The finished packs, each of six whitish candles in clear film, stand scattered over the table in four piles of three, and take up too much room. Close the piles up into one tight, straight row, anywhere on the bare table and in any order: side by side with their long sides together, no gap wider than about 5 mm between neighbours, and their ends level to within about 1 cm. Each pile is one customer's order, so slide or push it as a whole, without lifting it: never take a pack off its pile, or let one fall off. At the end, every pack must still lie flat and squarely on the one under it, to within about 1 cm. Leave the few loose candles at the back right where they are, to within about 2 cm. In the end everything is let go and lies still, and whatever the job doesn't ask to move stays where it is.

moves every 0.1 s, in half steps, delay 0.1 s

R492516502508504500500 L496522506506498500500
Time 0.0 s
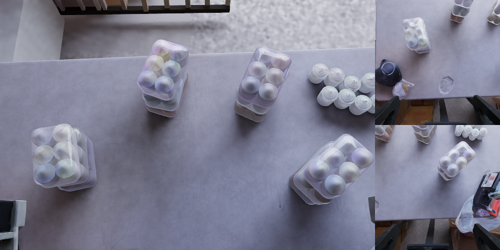C572 R547614242499590543600501500095 L451612243501587549600500498095

R484534503514508499500 L491542511512496501500
R477550513526514500500 L485564519520494501500
R474544529538516496500 L480560531532492502500
R477534545544520497500 L478550541538490502500
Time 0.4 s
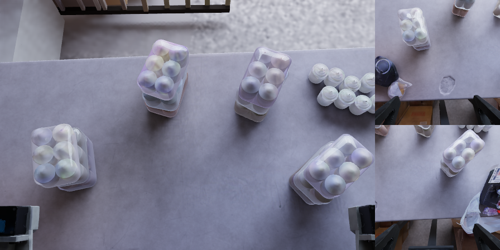C572 R543625239499589545600502497095 L449625242500587549600500500095

R480530563546522495500 L479546549542490503500
R483528579548524495500 L477544555544490503500
R483532585550526495500 L477548553544490503500
R494508572542522497500 L481520547538494502500
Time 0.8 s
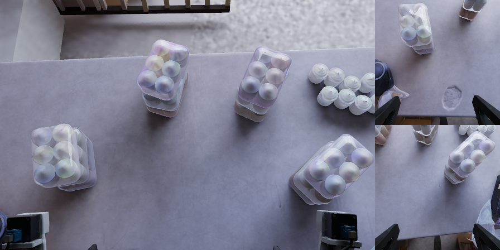C572 R538637244505583556600500491095 L447640245497581559600501505095

R495498578544522497500 L481516549540494502500
R495492588546522497500 L479518551542494503500
R484516593544520497500 L477542545542492503500
R489510576534516498500 L482524539534494502500
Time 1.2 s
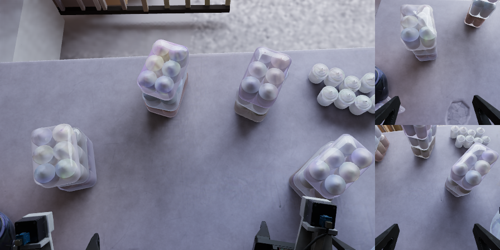C572 R535643253511574566599498485095 L444651248494574567600500509095

R491504580536518498500 L481516545538494504500
R489498587542518497500 L479514551544492507500
R482512593542518497500 L477538547542492505500
R488508573534516498500 L480524539534492504500
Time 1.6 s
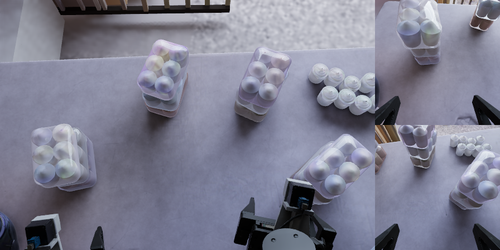C572 R533651262517567572598497479095 L443662251491566575599500511095

R489498577538518498500 L475512547540492506500
R487494583542518497500 L473508552546490509500
R483510589542518497500 L471530550546490509500
R488506569534516498500 L474512540540490506500
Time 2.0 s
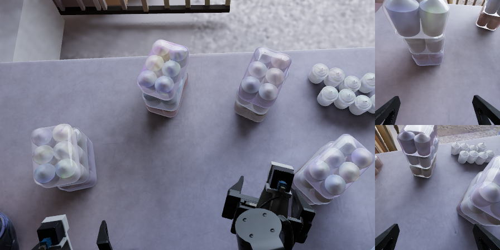C572 R530658273523559577596496474095 L442675253489560579599499514095

R488498569538516498500 L471484552547492511500
R485492577542516497500 L468466566555492513500
R481506585542518495500 L470484568553492513500
R486498567536514496500 L475478551545494511500
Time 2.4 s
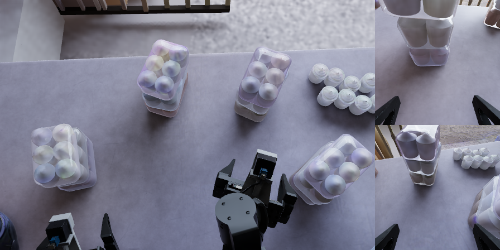C572 R527666281530552580595494469095 L439684258486552584599499517095

R483482575540516498500 L479450549547496511500
R481472585546516499500 L481432549547496511500
R474486597546516497500 L483452543540496508500
R482490571536514496500 L486466533528496506500
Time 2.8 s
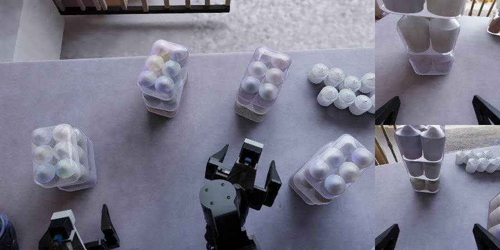C572 R525672291535542584593495463095 L438684263484540590598500518095

R492488562532512496500 L488462527524498505500
R499478558532510498500 L491458521520498505500
R498482560528508498500 L493468516516498503500
R501492552522508497500 L493476514512498503500
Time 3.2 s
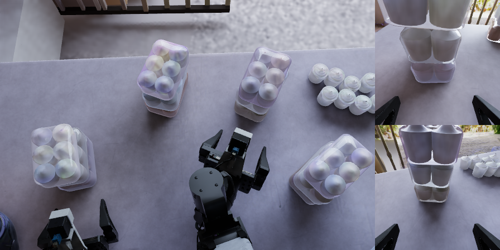C572 R523676299539533586592497460095 L437681265483534592598501518095

R501490542520508497500 L493480512510498503500
R502484532518506499500 L495486510508498500500
R506486526516506499500 L498494504
R509486525514506499500
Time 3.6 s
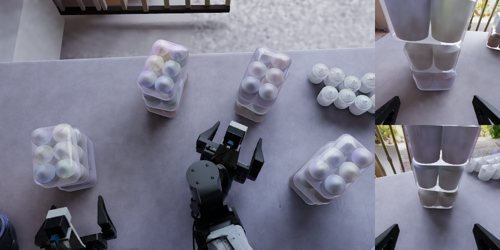C572 R522678303540530587591497459095 L436679266482530594598500519095

R510488527512506499500
R512492527510506499500
R515492525510504499500
R513494523510504501500
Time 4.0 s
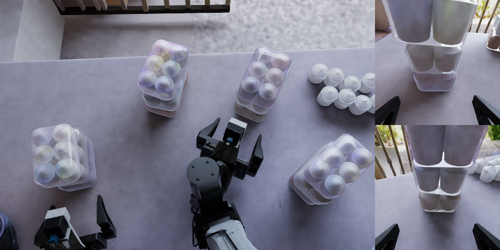C572 R523679306541528587591497458095 L436679266482529594598500519095

R509492519510504501500
R505488516510502501500
R503486514510502501500
R503484512510502501500
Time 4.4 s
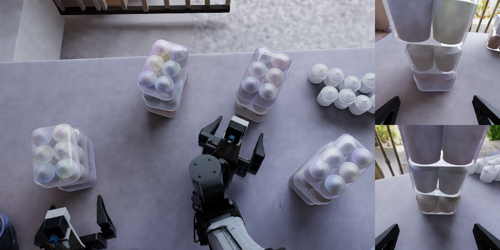C572 R524679307541528587591497458095 L436679266482530594598500519095

R503486512508502500500
R503488512508502500500
R503490510506502500500
R504492506
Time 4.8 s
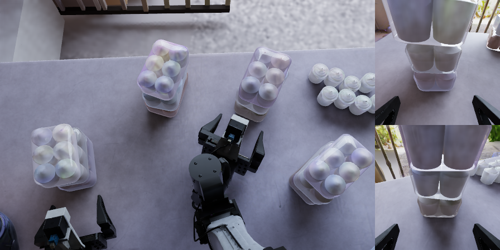C572 R524678308541526587591498458095 L436679266482530594598500519095

R504496502
hold
hold
hold
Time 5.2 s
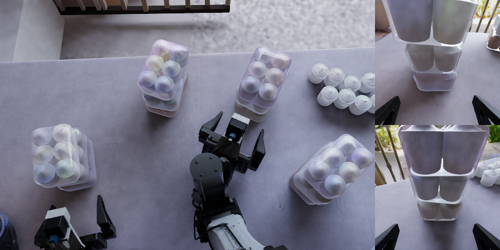C572 R524678308542525587590499457095 L436679266482530594598500519095

hold
R504506506500498500500 L495504510
R507510514500496502500 L491506521502500502500
R514516527 L486512537504500502500
R516518535 L484514541506500502500
R510514533500494500500 L486504535508500502500
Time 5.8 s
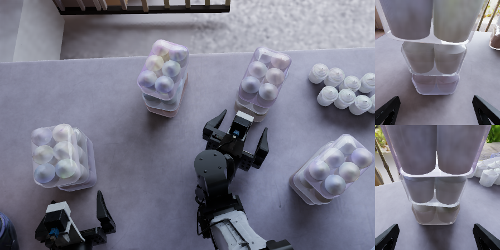C572 R528680311543524587590499456095 L435682271482530593598500519095

R504510528500492500500 L490494531508500502500
R499508524500492500500 L492490530508500502500
R497504524502492500500 L494492528508500502500
R497504522502492500500 L497498524
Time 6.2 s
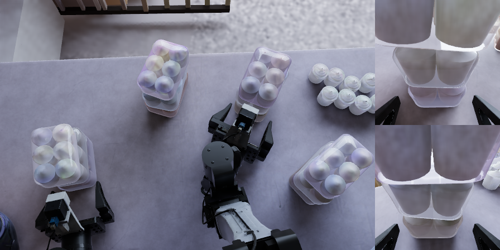C572 R530681315543524587590499456095 L433683275481528594598500519095

R497504516500492502500 L497498518
R499504514500494500500 L495494516
R501502514500496500500 L493494516
R499502514 L495498514504500500500
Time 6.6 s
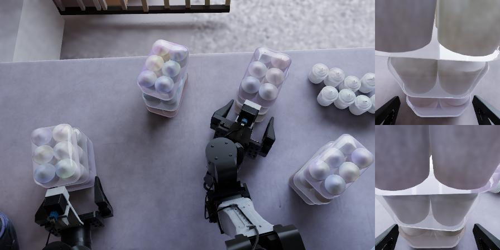C572 R531681318543523587590499456095 L432683277481527595598501519095

R497504510 L495500510
R494504506 L498502506
R492506504 L500496504
R492506504 L500490506
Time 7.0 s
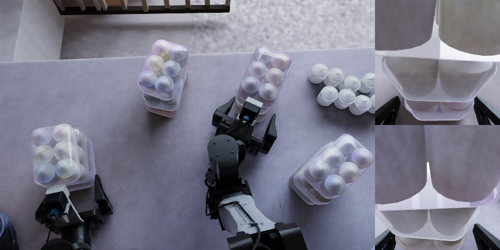C572 R532681318544522587590499455095 L432684278481527594598500519095

R492506504 L500490504
R492506502 L500490504
R492504502498496500465 L500490504504500502465
R494504500498498500465 L500490504504500502465
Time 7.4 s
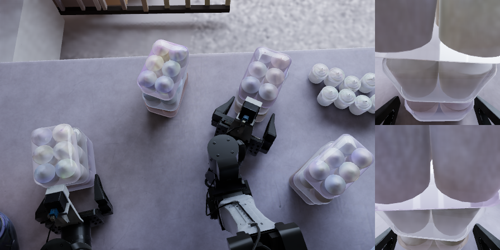C572 R531681319542522588590499457079 L432683278481526595598500519079

R496502500498500500481 L498492502502498502481
R498504498498500500486 L496492502502498502486
R498504498498500500486 L496492502502498502486
R500504498498500500486 L496492502502498502486
R498502498 L496492502
R498504498 L496492502
L496492502
L498492502
L496492502
L496492502
L496494502
L498494502
L498494502
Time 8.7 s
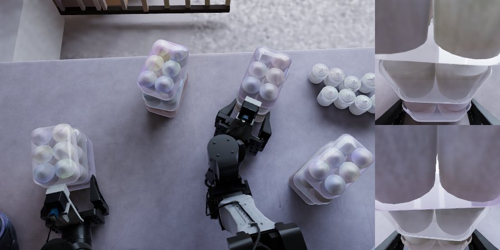C572 R531681319542522588590499457075 L432683278482526595598500519075

L498494502
L498494502
L500494502
L500494502
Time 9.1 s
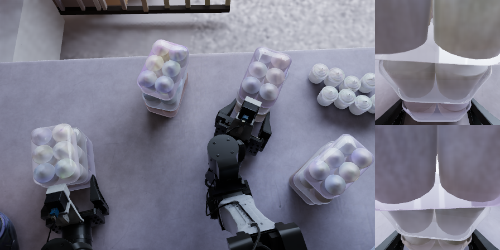C572 R531681319542522588590499457075 L432683278481527595598500519075

L500494502
L500494502
L500494502
L500494502
L500494502
L500494502
L500496502
L500496502
R488474497508498502490 L513502509500506498490
R476446497516496503490 L525510518498512498490
R466422494524494505490 L535516524496518496490
R449424489524486505490 L542516539496524496490
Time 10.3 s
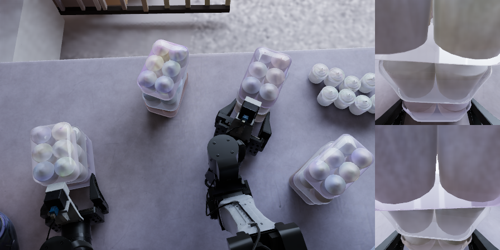C572 R531681318542523588590499457075 L432683280481527594598500519075

R429426486524480505490 L551516551496528496490
R415426485524474505490 L560516568496534496490
R407424484526470506490 L563516580498538496490
R422424493526474506490 L555516557498532496490
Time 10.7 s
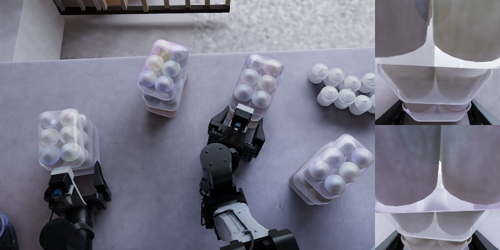C572 R524681314537524590593499462075 L436683290489528595599500511075

R418424493526470506490 L553516559498532496490
R414422491526466506490 L554514561498532496490
R422422491526470506490 L551514557498530496490
R414422491528468506490 L556514563498532496490
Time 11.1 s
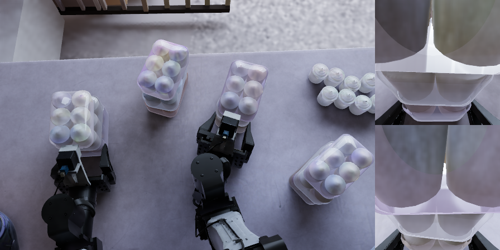C572 R517681311528524593596499471075 L439683300498528596600500503075

R410422491528466506490 L558514566498534496490
R412422491528466506490 L556512569500534496490
R414422491526466508490 L554512563500534494490
R436438496522474505490 L540510538500526496490
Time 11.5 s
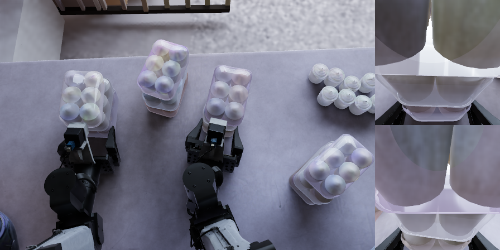C572 R510681308519524595598499480075 L442684311506529596600500493075

R454450501518480505490 L527508524502518496490
R468460504514484503490 L517506511504512496490
R474466504512486503490 L513504511504510496490
R474472504510486503490 L511502511504510498490
